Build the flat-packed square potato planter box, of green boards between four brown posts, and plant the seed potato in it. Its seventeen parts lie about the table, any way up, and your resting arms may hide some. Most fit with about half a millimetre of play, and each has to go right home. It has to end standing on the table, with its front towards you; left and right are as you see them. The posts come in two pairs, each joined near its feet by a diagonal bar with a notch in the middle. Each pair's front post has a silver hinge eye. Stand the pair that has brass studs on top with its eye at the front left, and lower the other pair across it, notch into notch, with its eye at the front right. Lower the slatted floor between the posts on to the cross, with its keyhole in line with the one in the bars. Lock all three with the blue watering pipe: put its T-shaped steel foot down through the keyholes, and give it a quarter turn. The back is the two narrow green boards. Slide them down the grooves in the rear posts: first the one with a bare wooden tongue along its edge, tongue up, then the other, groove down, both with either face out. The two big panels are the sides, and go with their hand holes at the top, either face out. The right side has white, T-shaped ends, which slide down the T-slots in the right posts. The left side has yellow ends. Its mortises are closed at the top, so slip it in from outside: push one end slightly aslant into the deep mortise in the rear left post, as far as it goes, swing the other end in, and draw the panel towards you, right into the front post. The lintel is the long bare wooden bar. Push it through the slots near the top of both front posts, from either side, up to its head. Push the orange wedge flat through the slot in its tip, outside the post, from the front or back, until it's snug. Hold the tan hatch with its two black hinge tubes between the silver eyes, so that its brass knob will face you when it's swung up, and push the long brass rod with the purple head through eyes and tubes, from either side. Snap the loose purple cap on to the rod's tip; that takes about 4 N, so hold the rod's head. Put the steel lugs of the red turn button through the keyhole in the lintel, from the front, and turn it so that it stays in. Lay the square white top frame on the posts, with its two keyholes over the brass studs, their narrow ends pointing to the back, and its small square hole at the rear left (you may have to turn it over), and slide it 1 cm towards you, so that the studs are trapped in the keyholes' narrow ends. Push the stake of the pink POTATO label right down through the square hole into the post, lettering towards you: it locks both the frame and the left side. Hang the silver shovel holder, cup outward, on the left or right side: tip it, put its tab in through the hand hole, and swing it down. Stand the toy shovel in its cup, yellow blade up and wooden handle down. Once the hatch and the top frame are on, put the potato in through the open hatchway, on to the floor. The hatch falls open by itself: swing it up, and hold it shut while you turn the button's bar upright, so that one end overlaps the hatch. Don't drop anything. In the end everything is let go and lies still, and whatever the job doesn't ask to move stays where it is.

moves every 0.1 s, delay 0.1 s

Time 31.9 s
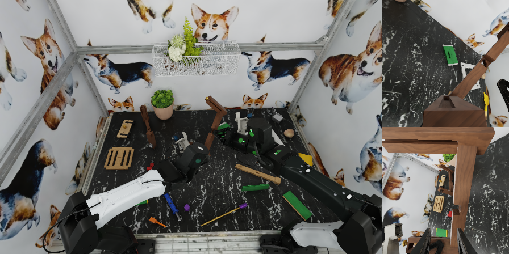C549 R524652368430537562559579520034 L509663359527552581576437515026

R504522494494499496500
R503513496496499497500
R501504498
hold
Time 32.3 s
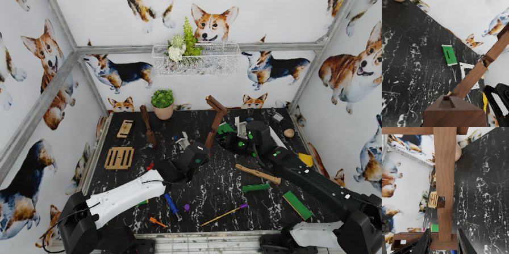C549 R526658366431543559562577516034 L509663359528552581576436515026

hold
hold
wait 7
L497514492499502509490
L493527484498504516490
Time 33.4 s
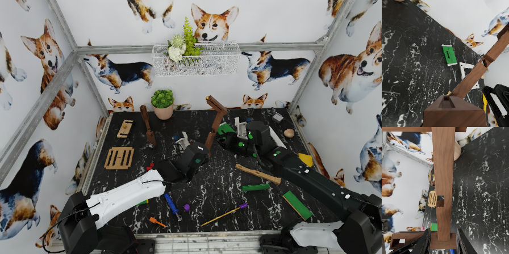C549 R526658366431543558562577516034 L509663359528552581576437515026

L492526485498504516490
L488531482497504520490
L484531483497503523490
L484526487498501520490
